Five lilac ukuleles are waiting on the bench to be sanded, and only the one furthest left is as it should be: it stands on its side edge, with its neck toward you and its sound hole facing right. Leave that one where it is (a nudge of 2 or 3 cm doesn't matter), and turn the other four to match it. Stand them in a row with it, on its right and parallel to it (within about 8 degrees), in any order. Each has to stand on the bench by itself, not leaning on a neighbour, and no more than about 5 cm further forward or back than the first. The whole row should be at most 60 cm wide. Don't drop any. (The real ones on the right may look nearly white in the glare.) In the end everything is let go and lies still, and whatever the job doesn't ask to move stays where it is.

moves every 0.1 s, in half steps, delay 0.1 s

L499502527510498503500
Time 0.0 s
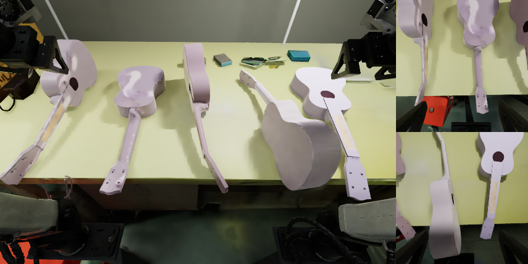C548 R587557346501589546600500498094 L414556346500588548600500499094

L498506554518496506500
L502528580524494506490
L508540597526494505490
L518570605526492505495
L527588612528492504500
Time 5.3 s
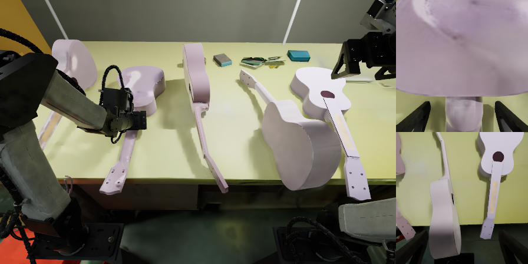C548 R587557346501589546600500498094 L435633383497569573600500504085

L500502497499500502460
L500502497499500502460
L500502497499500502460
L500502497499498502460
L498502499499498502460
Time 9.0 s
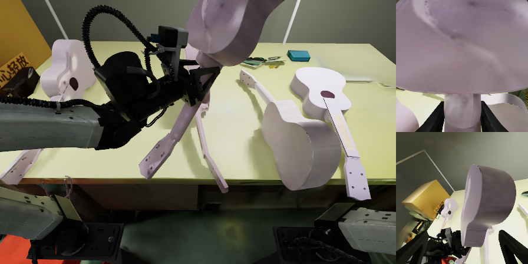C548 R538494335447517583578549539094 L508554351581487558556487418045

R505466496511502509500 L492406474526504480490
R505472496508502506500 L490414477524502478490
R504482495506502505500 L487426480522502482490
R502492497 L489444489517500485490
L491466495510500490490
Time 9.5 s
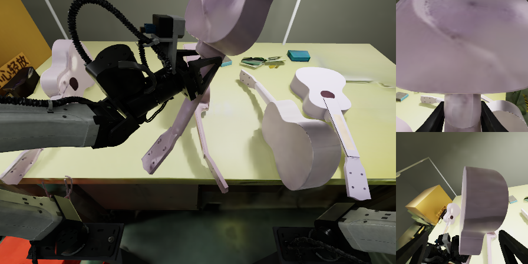C548 R538489334448510585576550541094 L508546348581478554553490416045

R502508501 L494486501505498494490
R500508500
R500508500 L499508504
R500508500 L501512506
R500506500 L501514506
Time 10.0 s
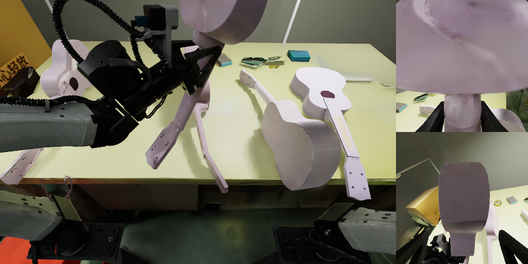C548 R538489335448510585576550541094 L507541347580471552553492415045

R501504498 L501516506
L502516504
L502516504
L502514504
L502514504
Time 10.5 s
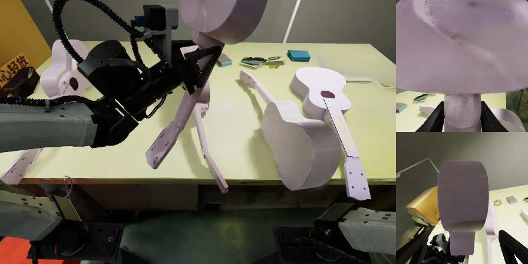C548 R538490334448510585576550541094 L507541347580471552553492415045

L502514504
L502514504
L502514504
L502514504
L502514504
L502514504
L502514504
L502512504
L500512503
L500510503
L500508503
L502504501
hold
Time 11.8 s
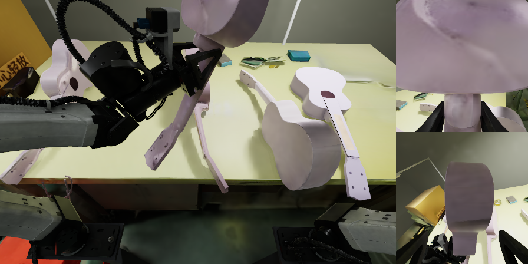C548 R538490334448510585576550541094 L507542347580473553553492415045

hold
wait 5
R492504517499496502500
R486508535502492504500
R484508556502496507500
R483500568505500509500
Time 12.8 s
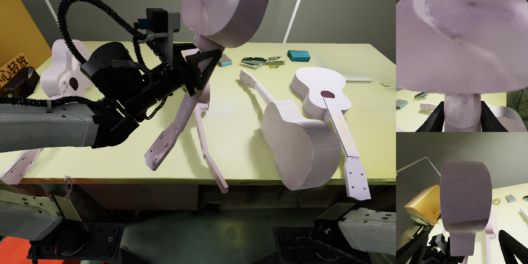C548 R539493338449513585577551539094 L507543347580473553553492416045

R473478558510498513500
R468468548513496513500
R468466538514496511500
R471466531514496508500
R471474528509496507500
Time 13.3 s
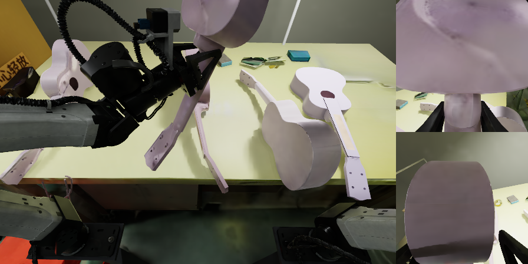C548 R535494348449511585576553538094 L507543347580473553553492416045

R472482529506496505500
R478482521505496504500
R487476510506498505500
R493468499511498506500
R496464495511498506500
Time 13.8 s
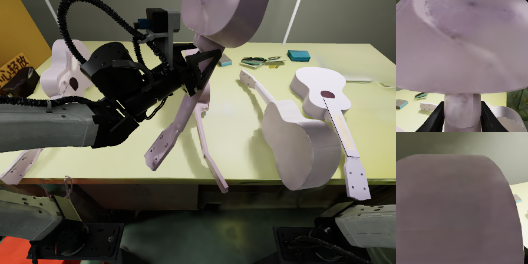C548 R531496353448513584575553538094 L507543347580473553553492416045

R496464495511498506500
R498464496511498506500
R498472496509498505500
R497484500505498504500
R496494502
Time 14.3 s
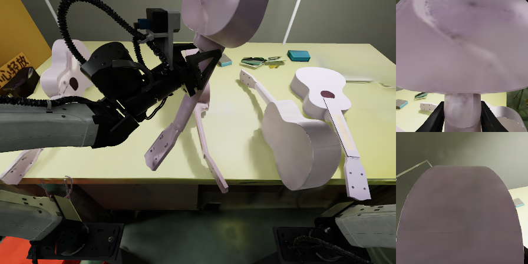C548 R531492352448509585574553540094 L507543347580473553553492416045

R496498502
hold
hold
hold
hold
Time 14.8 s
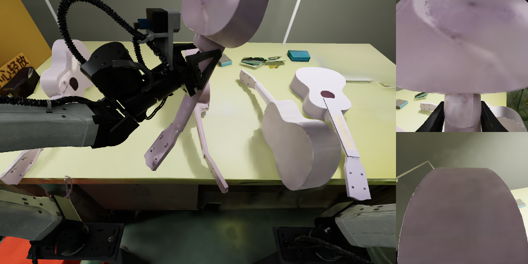C548 R531492352447508584574554541094 L507543347580473553553492416045

hold
R500500500500502500460
R500500500500502500460
R501500498500502500460
R500502500500502500460
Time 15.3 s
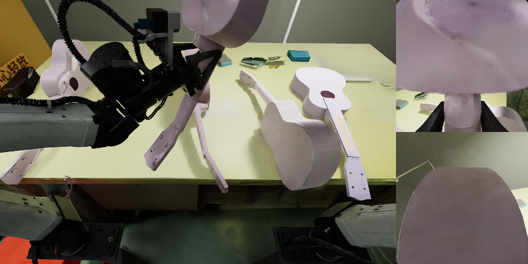C548 R531492352447508584573554541070 L507542347580473553553492416045

R501500498500500500460
R500500500500500500460
L498498499500500500540
L498498499500500500540
L498500499500500500534
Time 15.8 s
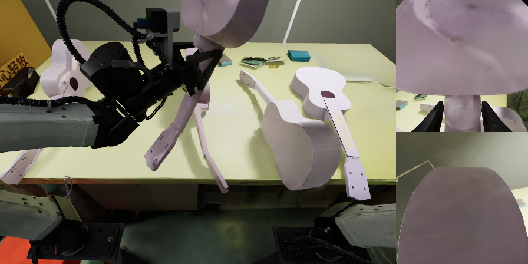C548 R530492352447508584574554541070 L507541347580471553553492416066

R503496500 L500514503495500506500
R503496500 L488568506482500517500
R503496500 L478620508470498530500
R518478493504508508490 L457630497470494532500
R534456488507514518490 L441624495473490532500
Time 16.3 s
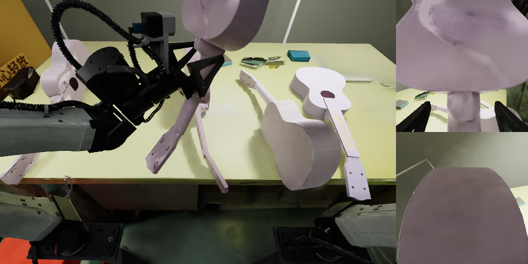C548 R530493352447510584574554540070 L505545346580473554554491416084

R545492510488530521490 L442592490484482543500
R554530532469544524490 L449568491496474558500
R555572550453556525490 L464560497503472575510
R550602563443562524490 L474570508502470590510
R537628567437564530490 L487576513496474600506
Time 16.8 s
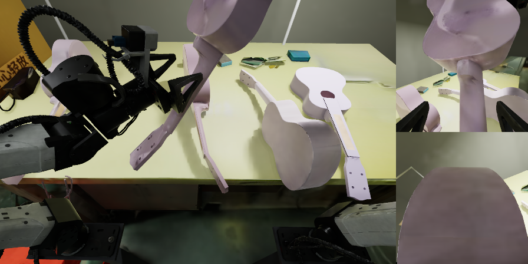C548 R535500357461521590574565517070 L494549342576487563564505424091

R530638563433564534490 L487584513491478609500
R519628545439562544490 L477588507490482614500
R511618529444560550490 L466588502491486617500
R497602510451552551490 L463582499490490611500
R487598500453546547490 L462570496488494607500
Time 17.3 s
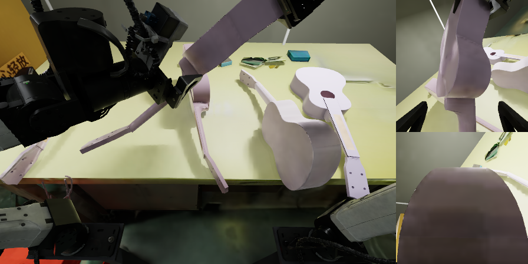C548 R535528368483554582557574464070 L493547343567517572562542433093

R481586495461538538490 L468558498489496590500
R478578493465528529490 L474546500490498575500
R487586485465520509490 L484546501489500557500
R497598480462512493490 L492540501490500543500
R503578482470506490490 L492542497490500533500
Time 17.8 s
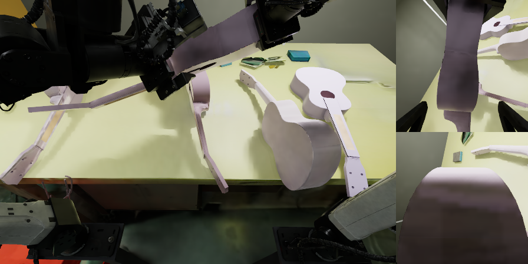C548 R531542368485568572536571440070 L492544344556537574544563436093

R508556486477504490490 L491542495490500525500
R508530486486504495490 L490542497488500521500
R507514488492504497490 L491540498488500519500
R509512489492504497490 L491540498488500519500
R509512489492502497490 L491538498488500519500
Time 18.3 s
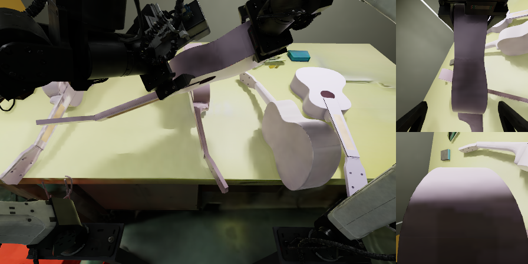C548 R531549367488574566537565433070 L492545344554539574541565436093

R509510492495502496490 L491536498489500517500
R506508495 L492528497490500513500
R505504496 L492520497494500508500
R504504498 L495510496
L498504499
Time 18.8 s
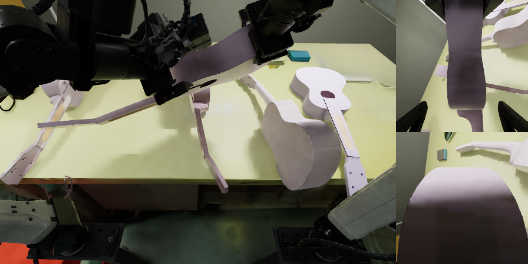C548 R531551366489576564537563431070 L491549344551547572536565433093

hold
R503496500
R503494500
R503494500
R503494500
R503496500
R503496500
R503496500 L509506515503500492500
R502494501 L521514529503500487500
R502494501 L528524539503500487500
R500494500 L534536544501500488500
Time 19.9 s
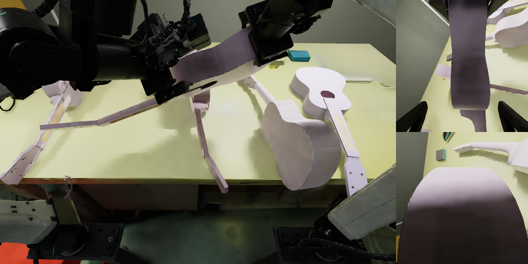C548 R531551366490577563538562431070 L491550346551545573538565434093

R500494500 L540528543501502488500
R500494500 L543516543504504488500
R500494500 L541512539503504490500
R500494500 L536516535501504493500
R500494500 L532524524498504499500
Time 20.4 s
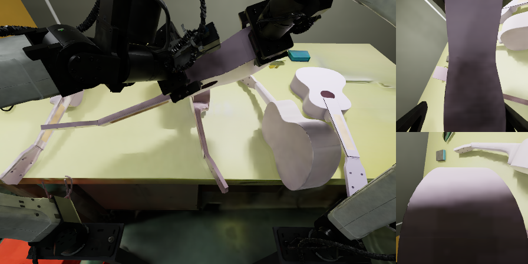C548 R531551366490577563538562431070 L497556354550545574539564434093

R500496500 L527526518496504502500
R500496500 L520512510
R500496500 L515498507
R500496500 L512488504504504495500
R500496500 L512486504505504494500
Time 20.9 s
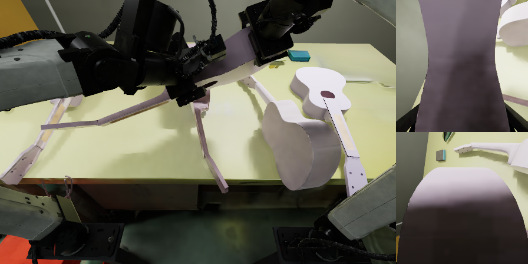C548 R532551366490577563538562431070 L499562356548549572537563432093

R500496500 L512486504503504492500
L512486504502504494500
L509490502
L506494502
hold
hold
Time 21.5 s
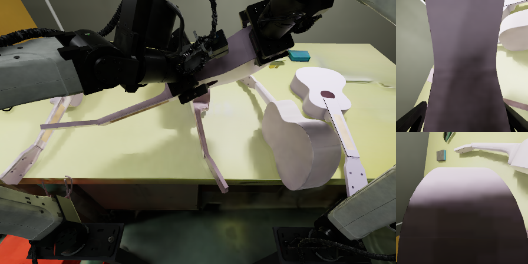C548 R532551366490576564538562431070 L500560357551547572538563432094

hold
hold
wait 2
L498502499500498500460
L498502499500498500460
L497502500500498500460
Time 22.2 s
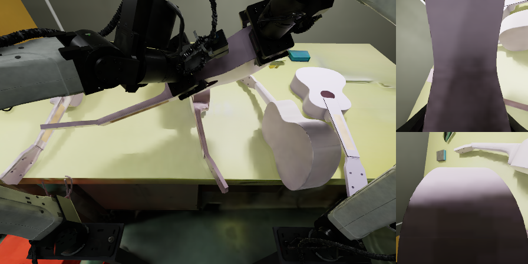C548 R532551366490576564537562431070 L501560357551547572537563432070

L499500502500498500460
L499500502500498500460
L499500502500498500460
R498500499498500499524
R498500499498500499524
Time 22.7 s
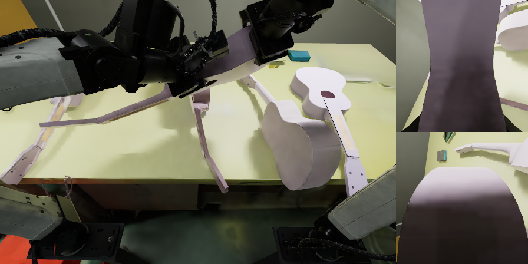C548 R532551366490576564537563431071 L501560356552547571537563432065

R500500497498500499521
R502512494495500496500 L500488500
R526508467487502487500 L498488499
R548502438482506478500 L498488499
R551496421477504474500 L498488499
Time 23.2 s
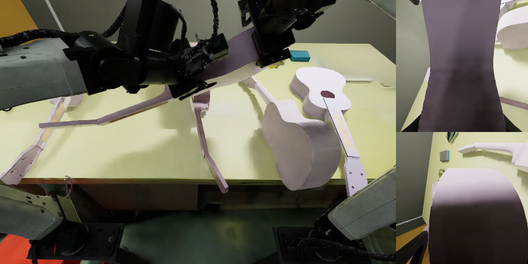C548 R532548366490575566536564433093 L501562357551549571536562431065

R550498412472504471500 L500486500
R525452431495496484500 L495420504515498471490
R504410450515488494500 L491354508524496446490
R484428472524476488500 L452324533527484432490
R473466486523466477500 L414306562529474424490
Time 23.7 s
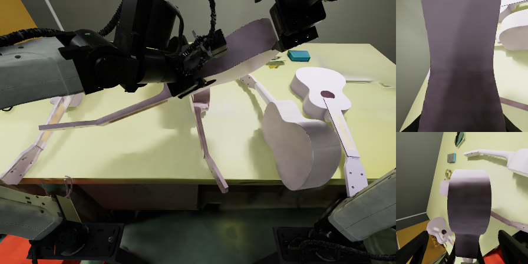C548 R533530355487569571539570440093 L499558357551545573542561433065

R461524515516464459500 L383326576524466430490
R447546542518464453500 L375352577520466437490
R433580574516464447500 L377402574511470450490
R428602593514466443500 L381440572502472461490
R431612599515468441500 L381464570497474468490
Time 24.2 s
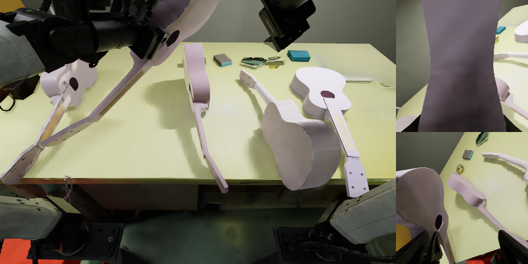C548 R525532357483562576563567460093 L472542375536528589575548455065

R432624601516468439500 L379478571495476471490
R434632595517468442500 L384510572488478476490
R437630588517470445500 L387536572482480478490
R442618579521470450500 L396558569477484480490
R445612574524470453500 L400568567474488478490
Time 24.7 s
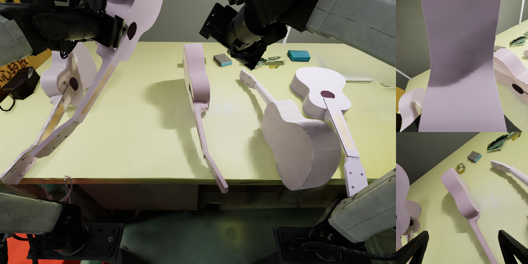C548 R515553371487560579586546480093 L441547390515533593590535474065

R449610566524472456500 L401570565476488476490
R451608563526474457500 L401570565478488476490
R455602559527474458500 L404570562482488474490
R458598554528476461500 L406570559485490473490
R463598547525478461500 L407572555488490473490
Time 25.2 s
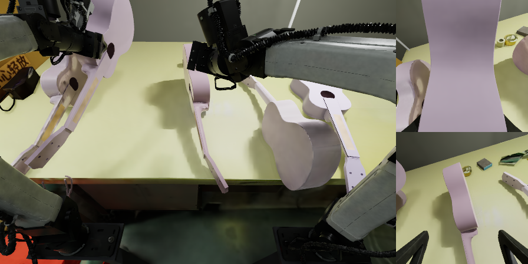C548 R507570381485550585596527501093 L416567402503550586597521485065

R467600543524478463500 L404574552488490473490
R474604530517482465500 L415564545491490475490
R481608521511484466500 L424556543494492478490
R490608510502488471500 L451570521486496479490
R497614500494492472500 L470590502479498478490
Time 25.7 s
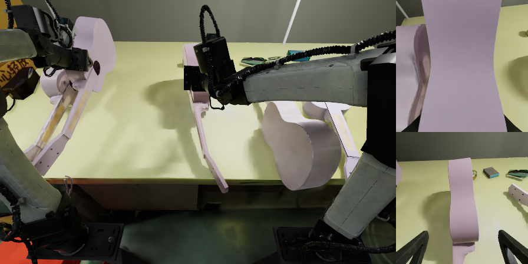C548 R503584386483542589599509515093 L393587409496562579600509498065

R500596497492494478500 L494566498483502482490
R501578496491496483500 L507540498489506484490
R502564497493498487500 L514510501497508488490
R502560497491498488500 L514496505501508488490
R502562497491498488500 L514494505503508490490
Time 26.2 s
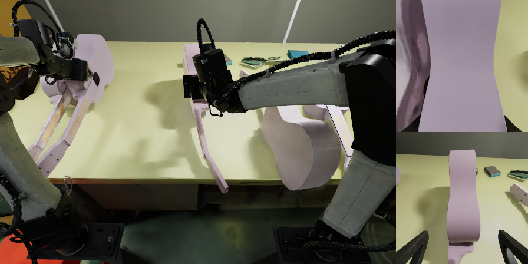C548 R502589387483542589598504517093 L390597408496569572600504501065

R504564495490498487500 L514494505503508490490
R504558495491498488500 L511494506502506491490
R502538497493500492500 L506496505501504493490
R501514498 L505500504
L503506500
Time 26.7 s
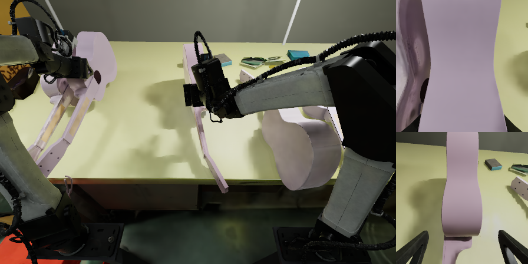C548 R503597386485547587598499518093 L391596409501568574600501498065

L502510497
L500508497
L498504499
hold
hold
